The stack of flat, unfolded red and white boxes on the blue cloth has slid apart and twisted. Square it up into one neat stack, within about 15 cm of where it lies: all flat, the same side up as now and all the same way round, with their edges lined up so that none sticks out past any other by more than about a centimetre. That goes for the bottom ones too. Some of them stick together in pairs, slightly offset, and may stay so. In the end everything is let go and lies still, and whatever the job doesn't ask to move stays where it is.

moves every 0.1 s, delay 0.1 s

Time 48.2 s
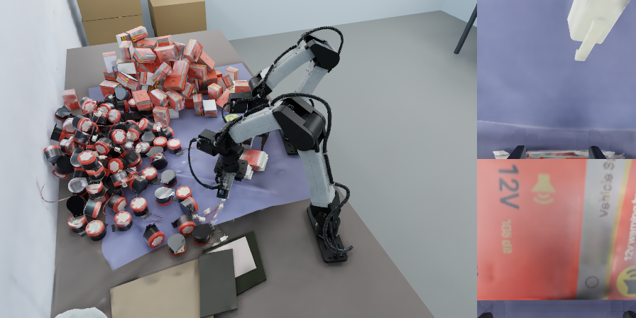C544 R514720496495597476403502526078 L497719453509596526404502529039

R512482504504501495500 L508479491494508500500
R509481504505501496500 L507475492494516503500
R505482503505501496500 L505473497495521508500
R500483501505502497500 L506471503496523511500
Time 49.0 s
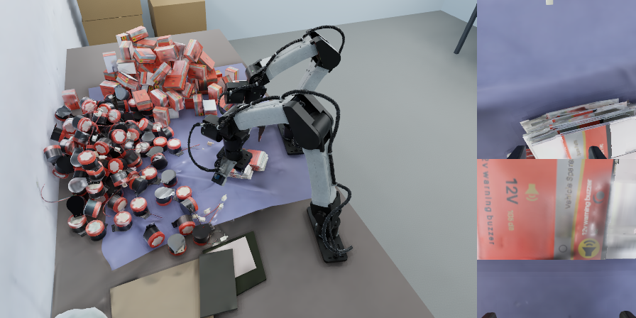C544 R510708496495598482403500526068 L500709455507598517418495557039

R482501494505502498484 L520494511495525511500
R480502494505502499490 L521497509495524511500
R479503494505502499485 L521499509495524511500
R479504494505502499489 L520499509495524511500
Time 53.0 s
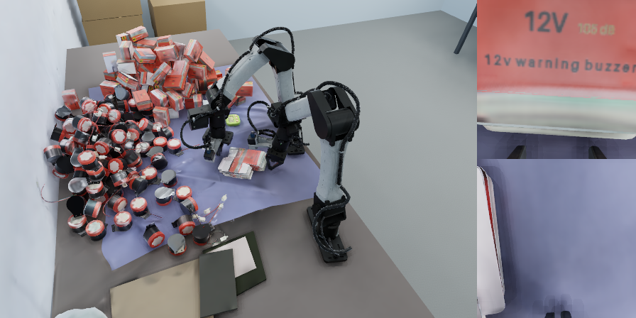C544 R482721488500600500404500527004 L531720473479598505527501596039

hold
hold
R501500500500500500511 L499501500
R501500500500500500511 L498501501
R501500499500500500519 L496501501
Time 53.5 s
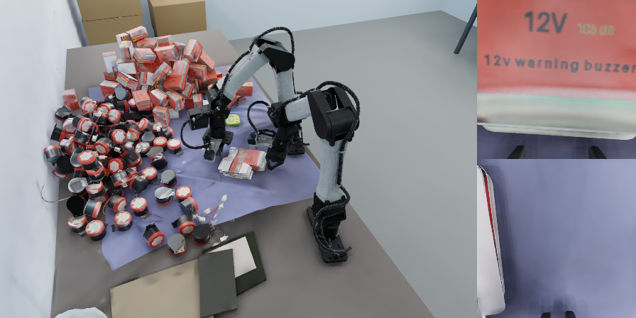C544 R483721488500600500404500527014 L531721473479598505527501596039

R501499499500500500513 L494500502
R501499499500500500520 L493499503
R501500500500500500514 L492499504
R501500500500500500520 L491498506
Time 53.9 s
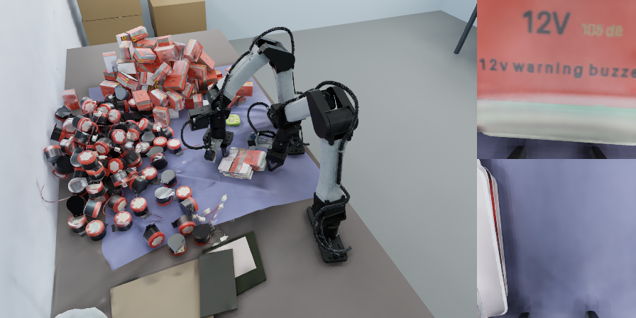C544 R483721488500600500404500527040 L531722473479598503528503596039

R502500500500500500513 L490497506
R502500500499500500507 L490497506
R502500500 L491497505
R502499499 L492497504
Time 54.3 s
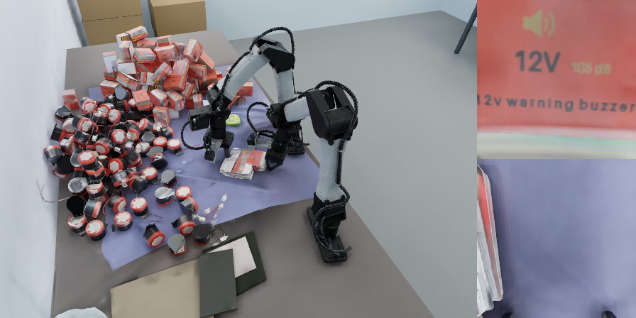C544 R483722488500600501404500527052 L531722473479598504529503596039

R501498499 L492497504
R501498499 L493497504
R501498499 L497498503
R502498500 L498498503
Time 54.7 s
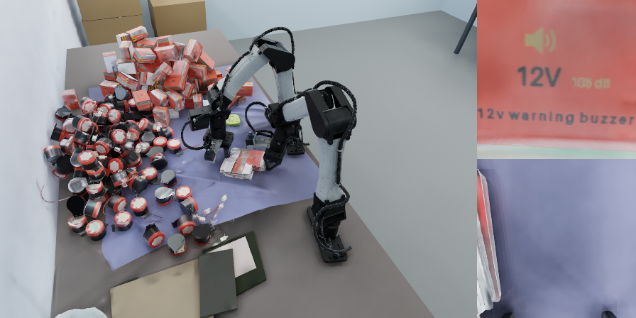C544 R482722488500600501404499527052 L529722473479598504528502596039

R502498500 L498498503
R502499500 L498498502
R502498500 L498498502
R503499500 L498498501
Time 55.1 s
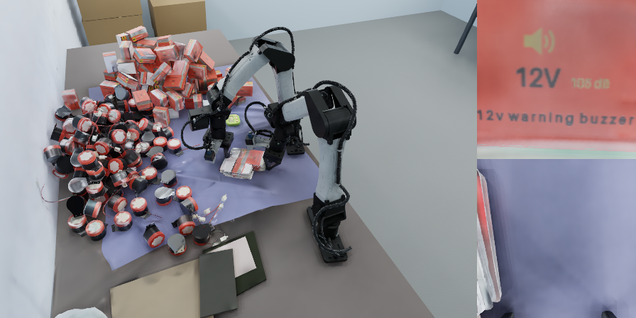C544 R482722488499600501404499527052 L529722474480598504528502596039

R503499500 L498498501
R503499500 L498498501
R503499500 L499499501
R503499500
R503499500
R503499500
R502499499
R502500500
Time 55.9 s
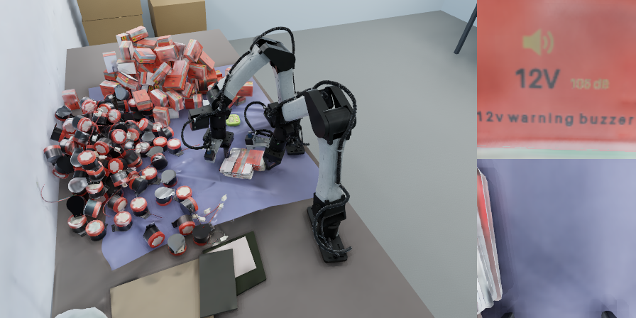C544 R482722488499600500404499527052 L529721474480598505528501596039

R502500500
R502500500
R502500499
R502500499500500499491 L500499500
R502500500500500499491 L501499500
R501500500501500499483 L503498499
R498500501501500500488 L505498498
R497499501501500501482 L508498497
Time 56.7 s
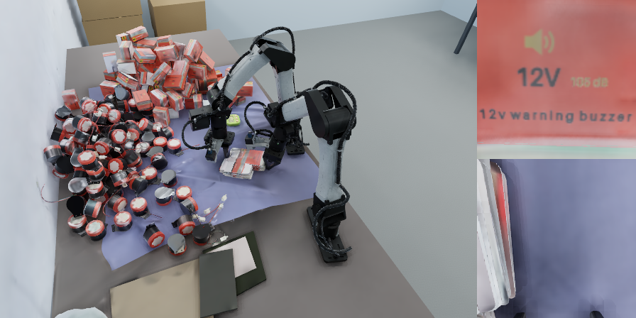C544 R485722488503600500404503527033 L529721474479598505528502596039

R494498501501500502488 L512498495
R493498501501500503494 L513498494
R492497500501500503490 L515496493
R491495500501500504490 L517495492
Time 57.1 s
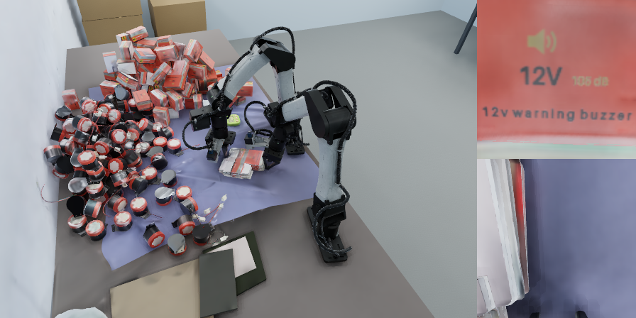C544 R486722488504600500404504527017 L528721474478597505527501596039

R491495500501500504494 L518495491
R490495500501500504500 L518497490498501497500
R489495499500500504500 L517500489497501497500
R488495499500500505500 L516501489497501497500
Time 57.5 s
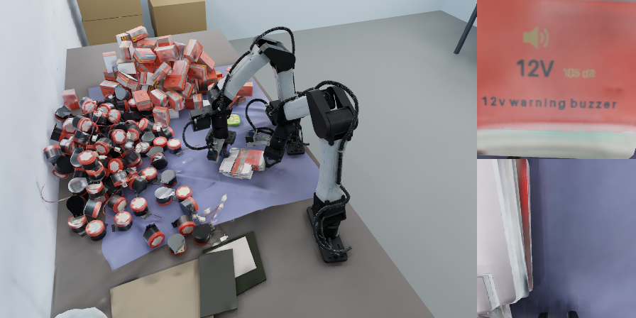C544 R486721489505600501404505527012 L529719475476597507527500596039

R488495499500500505500 L516501489497501497500
R488495499500500505500 L515501489497501497500
R488495499500500505500 L515501489497501497500
R489496499500500505500 L514501489497501497500
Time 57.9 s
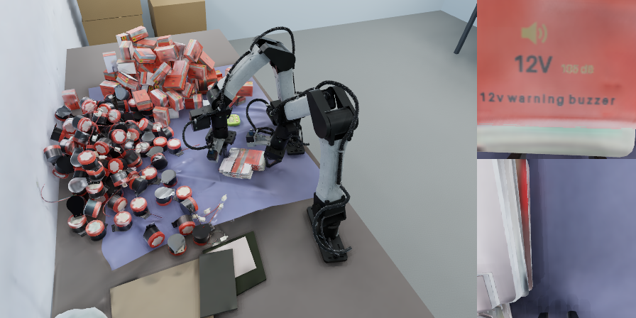C544 R485721488504600500404504527012 L530720475476597507527500596039

R492497500501500504500 L510501490498501497500
R494499500501500503500 L506501493498500497500
R494499500 L504501496
R495500500 L503501499
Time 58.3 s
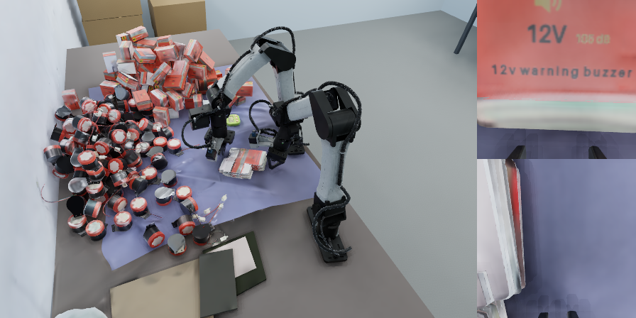C544 R484720488503600500404502527012 L532719472478597505527502596039

R497500500 L503501500
L502501501
hold
hold
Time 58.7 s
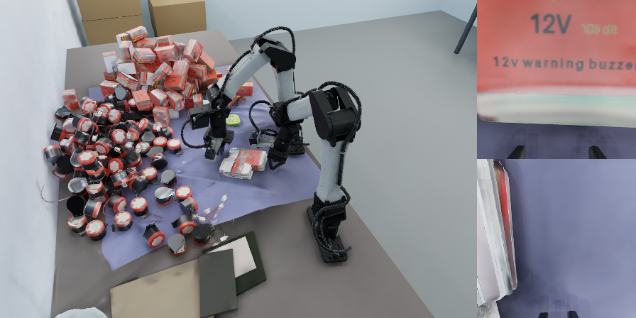C544 R483720488501600500404501527012 L533720472479598504527502596039

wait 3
R505495502501500498500 L501495495498500500500
R511489504501500495500 L503490490496500499500
R512479502500500495500 L502480489495500500500
R514472500499500494500 L500470492497500501500
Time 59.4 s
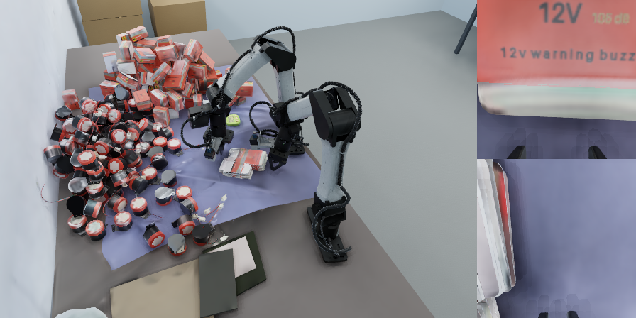C544 R483718488501600500404500527012 L534719469481598501527505596039

R513466496493499496500 L495459498500500505500
R512463493487499497500 L492454501502500509500
R514462493482498498500 L491452500502500513500
R514461494479498499500 L491453498503500515500
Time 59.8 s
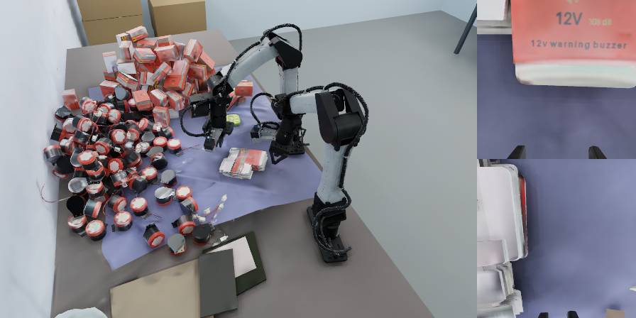C544 R483706486496600492404498527012 L533707470477597504528503596039

R517464500478497499500 L490455492504500516500
R520465502477496500500 L488456487505499516500
R524471507477495500523 L486462480505499516513
R528477510477494500523 L486470475505499516513
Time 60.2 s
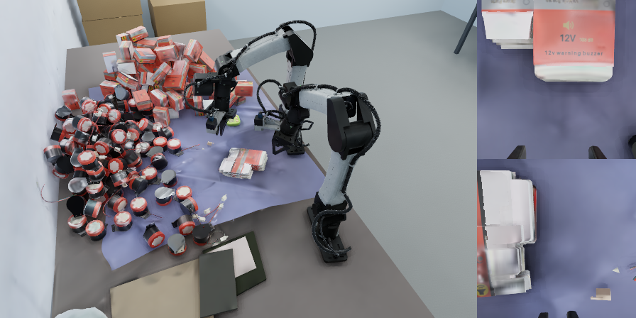C544 R484693490488596474404496528021 L532694468465593511528499596045

R533488514478494499540 L488482467502499515527
R535496513480494497530 L489490467500500514521
R530500507483494496517 L488493475500500512511
R525501504485494497522 L488495481499501510515
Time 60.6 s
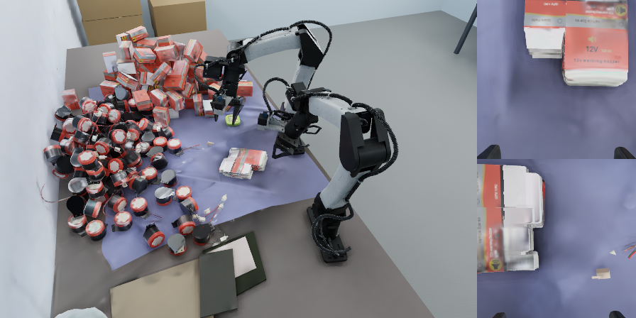C544 R489689498485590460404496528063 L532690458457589514527497596072

R522501502487495497521 L489496485499501509515
R521502503488497497511 L490497485498501508508
R519502500489497497500 L489496488499500508500
R517503499491497496511 L489496491499500507507
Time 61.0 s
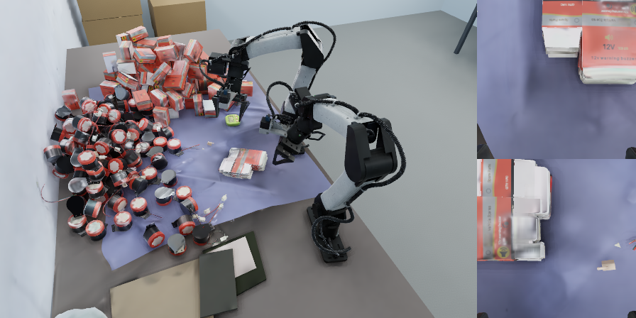C544 R492688502483588455404496527083 L532689453454588515528498596086

R514503498492498496511 L490498493498500506507
R513504499493499496506 L490499493498500505505
R512504500494500496500 L491499493498500505500
R512505500494500496500 L491499493498500505500
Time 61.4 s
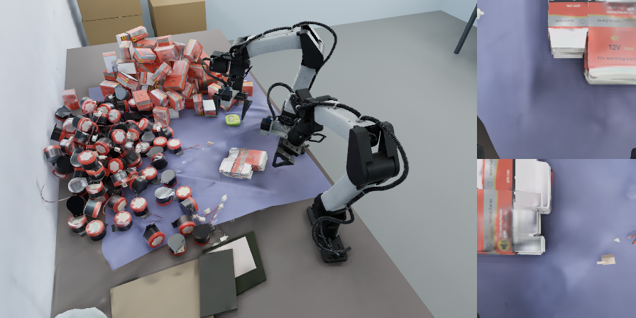C544 R492688504482587454404495527093 L532690452454587515528499596092

R512505497494499496500 L491498495499500505500
R512505495494499495500 L491498496498500505500
R512504493493499495500 L491498497498500505500
R512504493493499495500 L491498498498500505500
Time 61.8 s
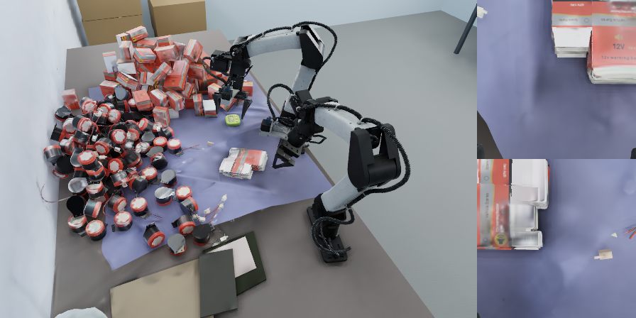C544 R492688506482587455404494527093 L532690451453587515528499596092

R512504493493500495500 L491498498498500505500
R512504492493500495500 L492498498499500504500
R510503493494500495500 L494499500500500503500
R507501495496499497500 L496499501
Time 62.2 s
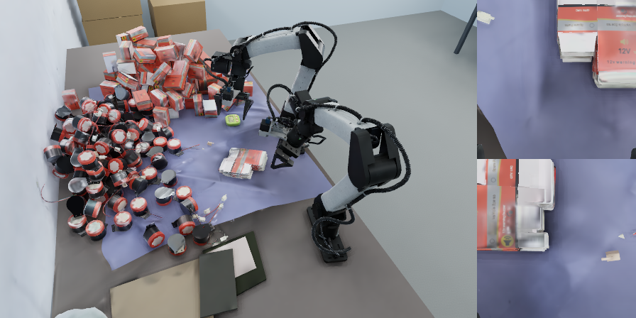C544 R495689505484586451404498527093 L530690450451586512528502596092

R503500497 L498498503
R502501499 L499498504
L499498503
R500502500 L500499502
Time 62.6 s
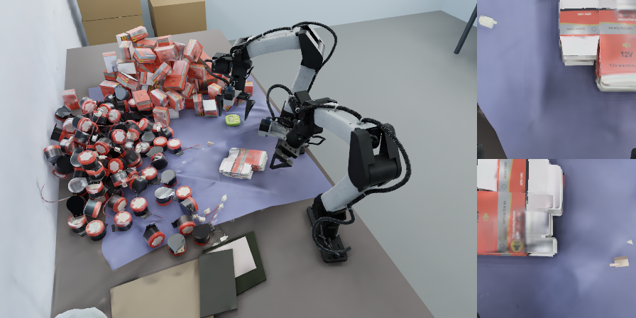C544 R496689504486585449404499527093 L530689450450585513528502596092

hold
hold
hold
hold
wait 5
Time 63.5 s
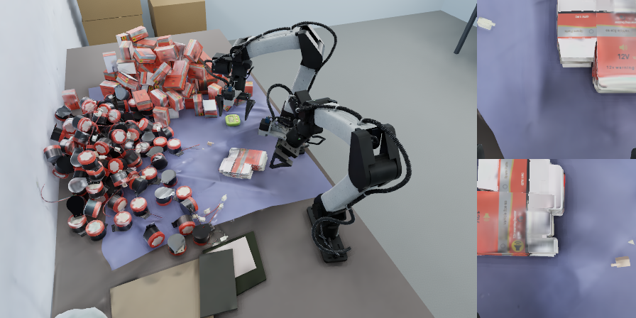C544 R496689504486585449404500527093 L530689450449585514528501596092

hold
hold
hold
hold
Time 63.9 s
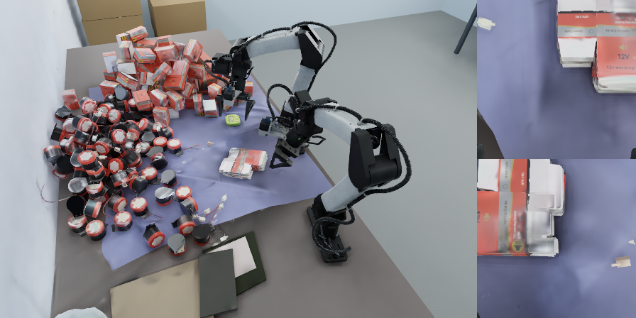C544 R496689504486585449404500527093 L530689450449585514528501596092

hold
hold
hold
hold
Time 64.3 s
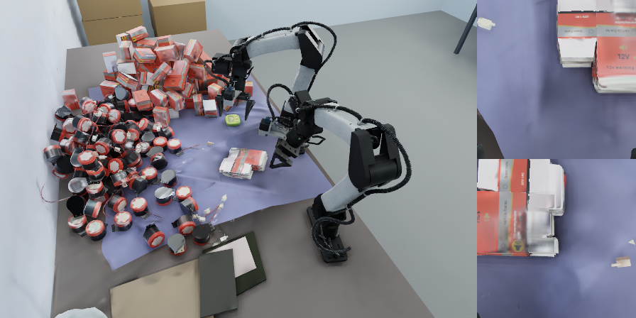C544 R496689504486585449404500527093 L530689450449585514528501596092

done
